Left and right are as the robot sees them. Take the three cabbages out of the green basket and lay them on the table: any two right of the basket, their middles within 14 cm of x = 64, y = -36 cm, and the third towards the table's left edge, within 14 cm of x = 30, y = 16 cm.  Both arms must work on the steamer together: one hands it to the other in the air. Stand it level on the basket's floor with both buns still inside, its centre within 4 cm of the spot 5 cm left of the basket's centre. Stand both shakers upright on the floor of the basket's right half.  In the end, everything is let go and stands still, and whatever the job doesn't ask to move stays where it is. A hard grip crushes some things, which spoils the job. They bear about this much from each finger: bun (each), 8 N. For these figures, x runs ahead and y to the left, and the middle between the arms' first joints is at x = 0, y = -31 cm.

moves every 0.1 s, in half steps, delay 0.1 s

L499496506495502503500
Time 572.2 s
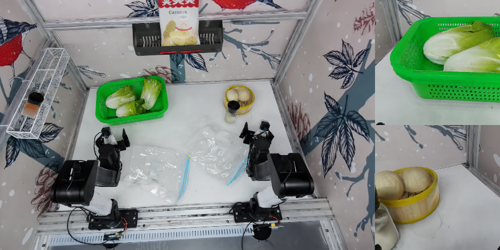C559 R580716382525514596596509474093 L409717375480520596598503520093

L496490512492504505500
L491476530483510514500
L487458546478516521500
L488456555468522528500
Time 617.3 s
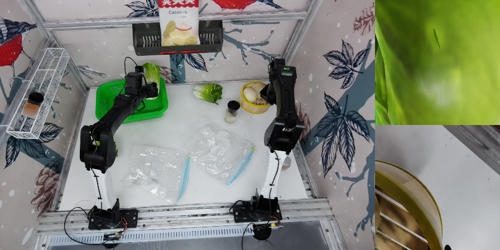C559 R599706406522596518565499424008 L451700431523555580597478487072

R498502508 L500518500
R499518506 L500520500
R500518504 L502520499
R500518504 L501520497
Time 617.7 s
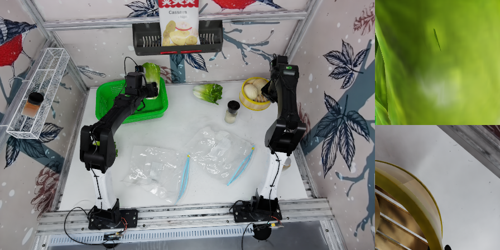C559 R599704407522595521565501424008 L451700431523554581597478487072

R500518504 L501520497
R500516504 L501520497
R500514504 L500516500
R499506503 L500512500
L500512500
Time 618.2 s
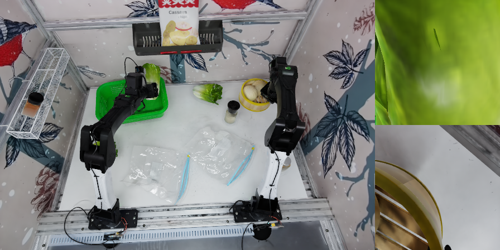C559 R599707407522596518565500424008 L451701431523555580597478487072

R500494500 L500510500
R502494499 L500506500
R501496497
hold
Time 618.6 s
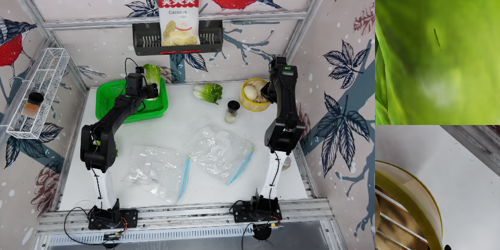C559 R599707408522596519565500424008 L451702431523556580597478487072

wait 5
R504488491500496500492 L514496496497498499490
R508476483502494499492 L526490493
R507458467501486497492 L552482488493494500490
R508440452501478497492 L572470487492490498490
R505432452502478499492 L566464491493488497490
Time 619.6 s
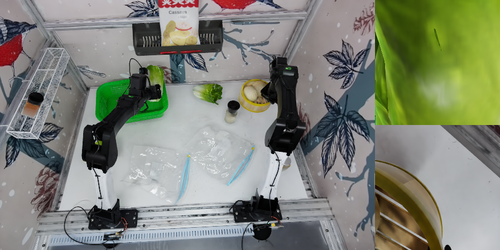C559 R600705405522596519568499427008 L459702430524558578597478487072

R486436445502472499492 L565470490491484496490
R467450438497466499492 L558484491488480496490
R456466438494464499492 L554496492487480499490
R446474445497460499492 L556514491486478500490
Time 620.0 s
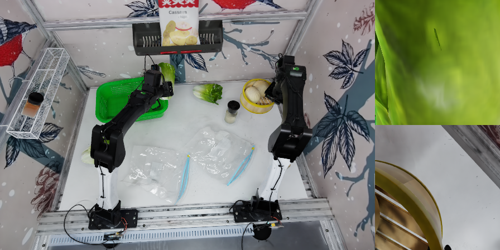C559 R599696398520595523575500434008 L472698429524559577596476489072

R432482449497458499492 L559524488483478499490
R426490455498458501492 L552526493486478500490
R422492460500458500492 L544538495486476500490
R423496461503460501492 L537548495486476500490
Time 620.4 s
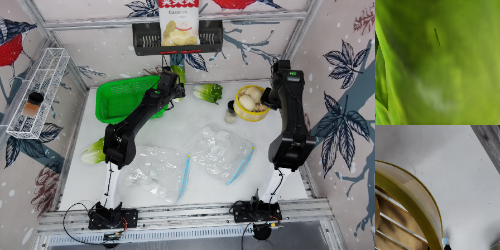C559 R588694389516596523587498450008 L486704428520565573597475496072

R429498463503462501492 L532548498488476500490
R427502464503462501492 L525556498488474500490
R424504466503462501492 L522560498488474500490
R426508466501464502492 L516556499490476499490
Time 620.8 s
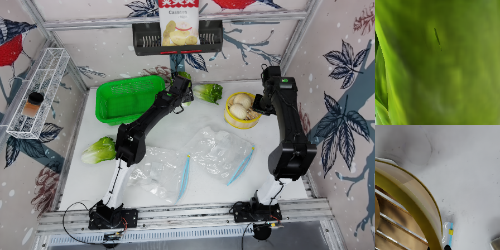C559 R577695382512596526594498466008 L494715428515570570596474505072

R422512467501462502492 L507558500491478501490
R421514465499462503492 L500556500493478500490
R427514468500464500492 L497544502496480500490
R425516468498464501492 L493532504498484501490
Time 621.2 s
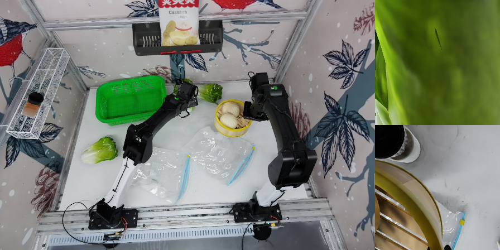C559 R565697377507596527599497484008 L497727427511574567596474513072

R422520467498464501492 L493520504501488502490
R427522468499466503492 L492510505503490501490
R434520471499468503492 L492502505506492501490
R444516476499472503492 L492504505506492501490
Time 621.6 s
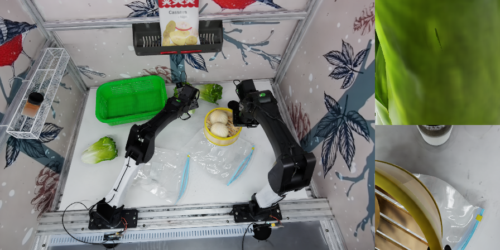C559 R554700372503596527600497500008 L497730428510574566595474515072

R453514482501476502493 L489504502502492503490
R459512484501480502492 L490494504504492502490
R466512484499482503492 L490492504504492502490
R473508487499486503493 L490492504504492502490
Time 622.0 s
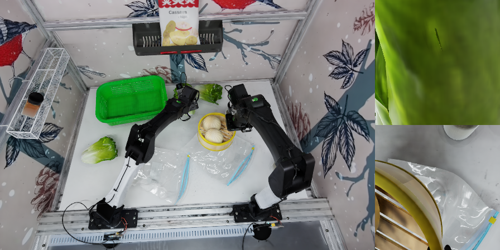C559 R548702370500596528599497510008 L497732427510574566595474515072

R476506489498488501492 L490492504504492502490
R477506486498488501492 L490494504504492502490
R477508486498486501492 L490494504504492502490
R479510485498486501492 L492494503502494503490
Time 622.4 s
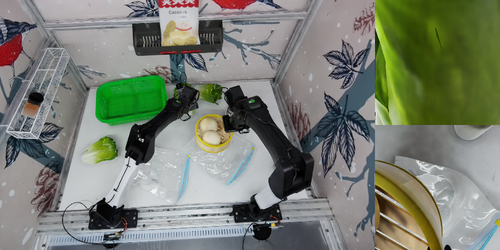C559 R545703369499596528599497514008 L496732428509574567595474516072

R481508486498488501492 L494496502
R485506488498490501493 L497496499
R489502490498492501492
R492502491498494501492 L499498498500500500522
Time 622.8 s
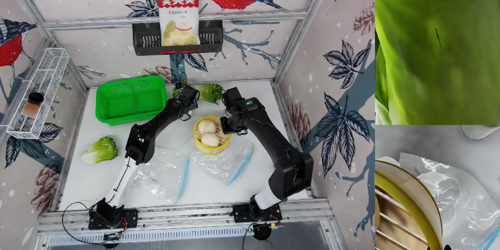C559 R543703368498596528599497516008 L496731428507573568595475518072

R495502492497494502493 L499498498500500500522
R493502493497494502493 L500498500500500500519
R492502491497494502493
R495502492
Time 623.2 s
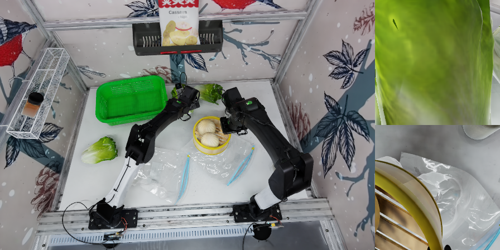C559 R543703368498596528598497517008 L495731428506573568595475518092

R496502493
R498502494
R498502494
R501502494
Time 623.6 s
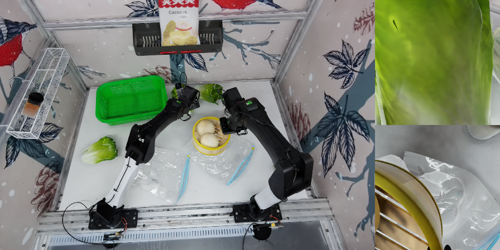C559 R542703368497596527598498519008 L495731428506573568595475518092

R502502496
R502502496
hold
hold
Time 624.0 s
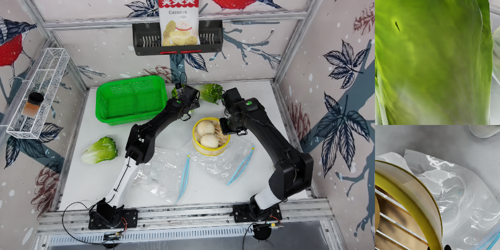C559 R542704367497596527598498519008 L496731428506573568595475518092

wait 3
L499494491
L499486487
L498466471
L498444456
L496414438499502498494
L495390429501502497494
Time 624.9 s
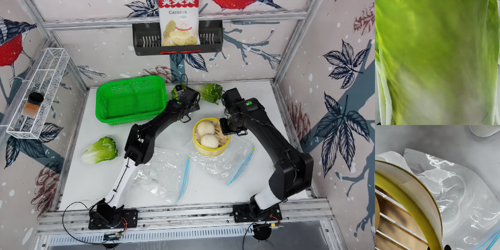C559 R542704367497596526598498519008 L496731424506575566596477518091

L492384413496504498481
L489396398490504499484
L487412383483506504475
L486424374480508506483
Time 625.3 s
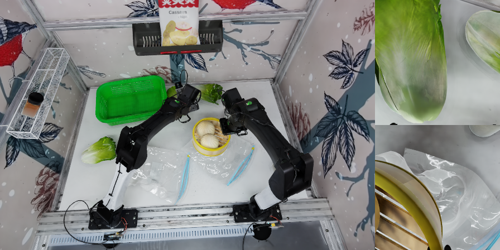C559 R542704367497596526598498519008 L497712410510576564596475515064

L484432368477508508475
L482436364475508509483
L484444375477506508480
L484454387478504510488
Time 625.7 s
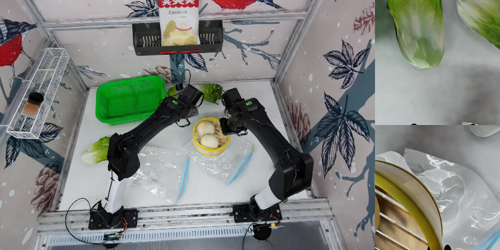C559 R542704367497596526598498519008 L498701394512581558597477512038

L485458398479502508493
L486458404481502507500
L490452402483502506500
L491446404484504505500
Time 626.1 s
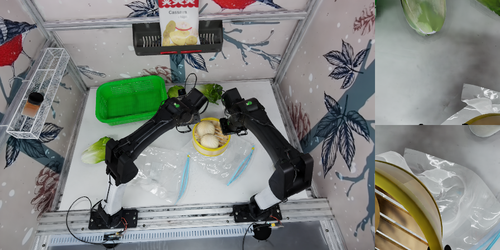C559 R542704367497596526598498519008 L500696379511586549598482510029

L488456429489502505500
L488464437489500505500
L487474442489500505500
L491476442490500506500
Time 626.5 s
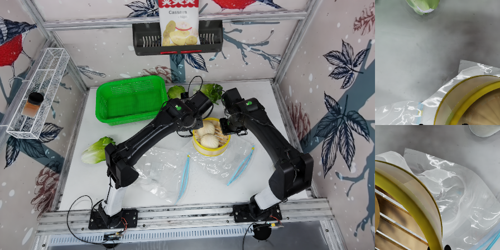C559 R542704367497596526598498519008 L502690368511589544598484509029

L496484446490500506500
L494486454490500506500
L490498466491498508500
L490510473489498509500
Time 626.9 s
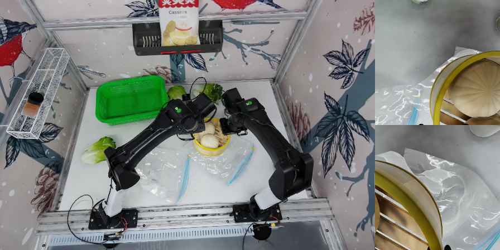C559 R542704367497596526598498519008 L504685362513590543598483507029

L492518477490498511500
L495518477490500511500
L498516478492500510500
L498512478492500510500
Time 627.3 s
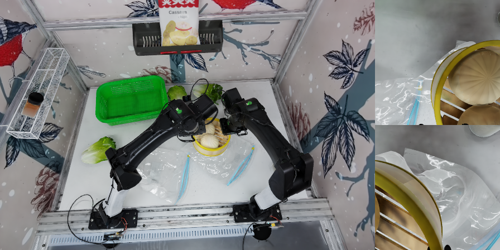C559 R542704367497596526598498519008 L504684358512591540598484507029

L495514484492500510500
L492516488494498509500
L488520493494498509500
L490520495494498509500
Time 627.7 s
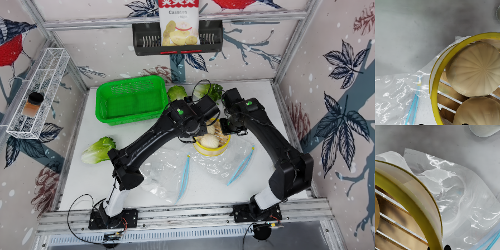C559 R542704367497596526598498519008 L505683357512591540599484507029

L490520495494498509500
L490518495495498508500
L493516497497500507500
L494514499497500507500
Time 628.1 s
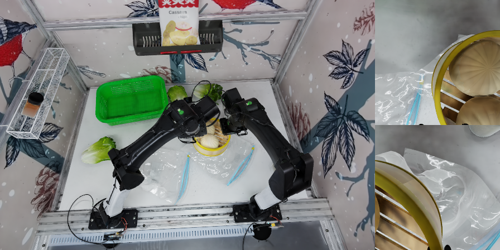C559 R542704367497596526598498519008 L504684356510592538599486508029

L496508500
L497504499
hold
L499496503
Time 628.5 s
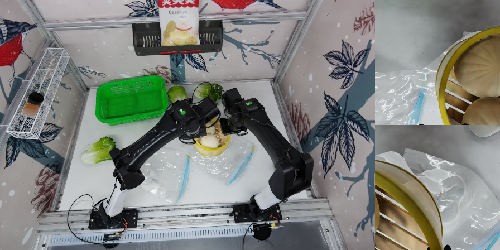C559 R542704367497596526598498519008 L504686356507593537599489508029

L499496503
L501496502
L501496502
L501496502
L499496503
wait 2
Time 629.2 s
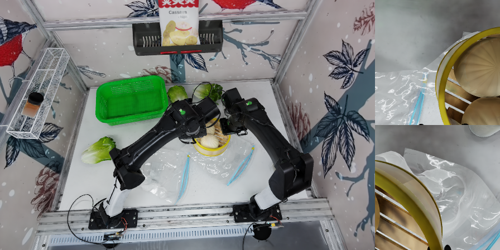C559 R542704367497596526598498519008 L504686356508593537599489508029

hold
L500504500501498502500
L500510500502496503500
L501526502504492510500
L501544502505488516500
L500556504503486519500
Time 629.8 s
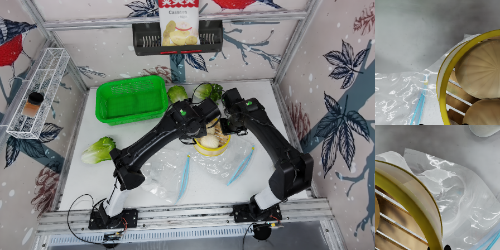C559 R542704367497596526598498519008 L504687356504592539599491510029

L500562507503484519500
L498546508502488515500
L492536510502492511500
L492530510500494507500
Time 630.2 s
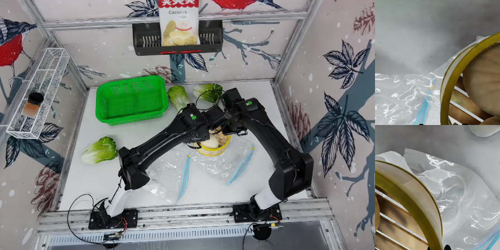C559 R542704367497596526598498519008 L504694357495591540599499515029

L494526509499496506500
L495522510
L495526510498496504500
L495530510496498505500
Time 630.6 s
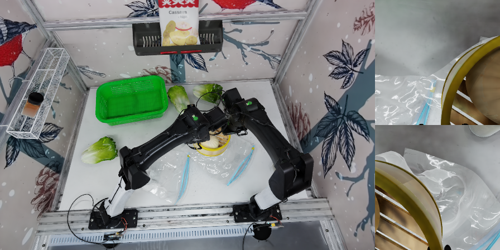C559 R542704367497596526598498519008 L504696357493591540599501515029

L495522510
L493524512
L492526510496498505500
L491524508496498505500
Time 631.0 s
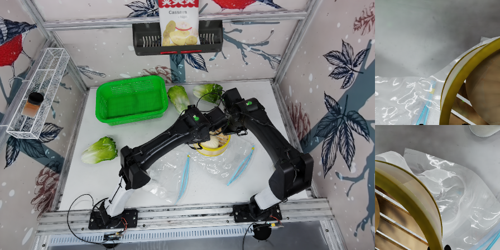C559 R542704367497596526598498519008 L504698358493592540599501515029

L493518507
L494516506
L494516506
L494516506498498504489
L496514505498498504489
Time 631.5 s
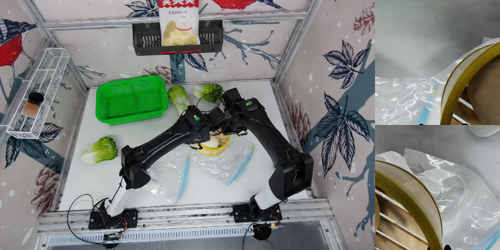C559 R542704367497596526598498519008 L504700359492592539599502516024

L499508503499500503488
L503506501498500501493
L502500499500500500494
hold
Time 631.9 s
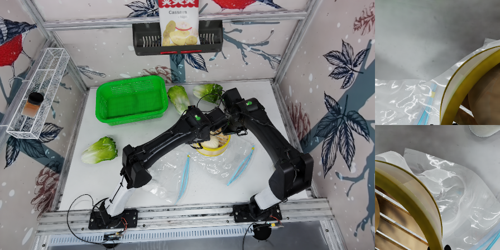C559 R542704367497596526598498519008 L504701359491592539599503516011

L499496498500500500489
L498496497500500500491
L498496497500500500491
L498496497500500500492
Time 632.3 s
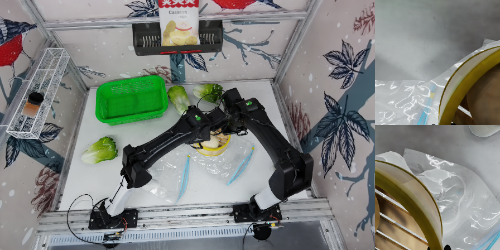C559 R542704367497596526598498519008 L505701360491592539599502516010

L498496497
L498496497
L498496497
L498496497
L498496497
L498496497
L498496497
L498496497
L499498498
L497498499
L497498499
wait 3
R500500500500500500517
R500500500500500500517
R501490497500500500514 L499496498
R502484496 L508490505
R505460490 L512488507505500492492
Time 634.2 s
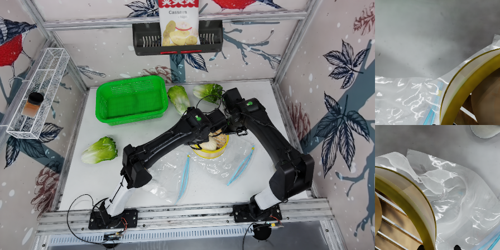C559 R542703367495596527598499519023 L502702358488592537598507516009

R508438483 L512488507505500492492
R515430476498506497500 L512488507505500492492
R521434465494508494500 L512490507505500492492
R539456456490522492508 L499488513504498495492
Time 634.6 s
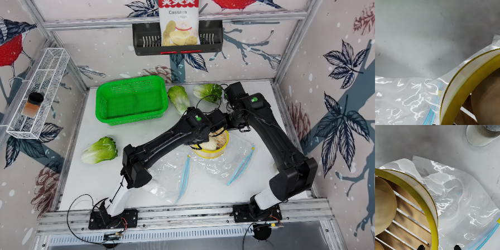C559 R542691366494595531598500519023 L503702358488592537598506516009

R551474453487534491508 L485486517504498495492
R562494453489544490511 L457484530505496497492
R567504457491548489508 L433482540505494497492
R561508468491542489505 L436484537503494498492
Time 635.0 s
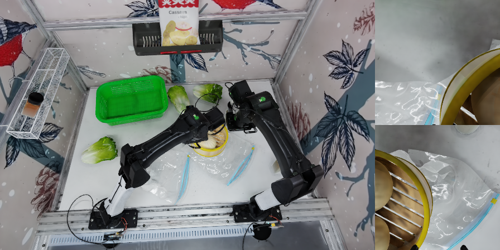C559 R547686360498595530600501504037 L498701361489592538598505517009

R560518471490542488508 L436486541503494498492
R558524475490544488507 L440492540504496500492
R555528474491542487500 L443498537
R557526473493544485508 L435496539503496501492
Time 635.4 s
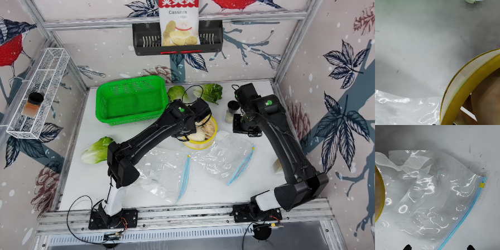C559 R554687357505596528599499485044 L487699368487591539597505522009

R558526475496544486508 L431492544504496500492
R554524477496542486500 L437492538504496500492
R557526478496544486507 L435492539504496500492
R555526479498544485507 L436494541504496500492
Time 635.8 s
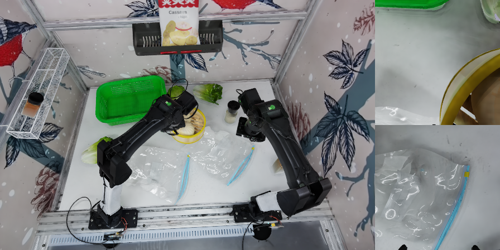C559 R560690353512596526595497468054 L476698374485591539596505526009

R554528480496542486500 L441498538
R555528482498542485508 L436498541503496498492
R555528482499544484507 L436498541503498498492
R553528483501540483500 L443498537503498498492
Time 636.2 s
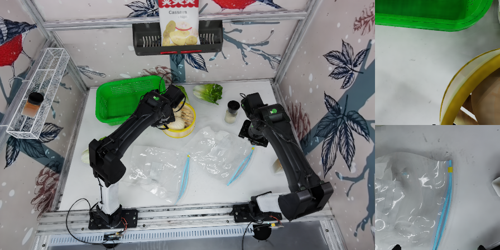C559 R565693350519596523588494453063 L466697379483590540596505529009

R553528483501542483506 L439498539504498500492
R556528483503544482506 L437498543504498500492
R554526484503542482500 L444500538
R555528482504542481500 L439500542505498497492
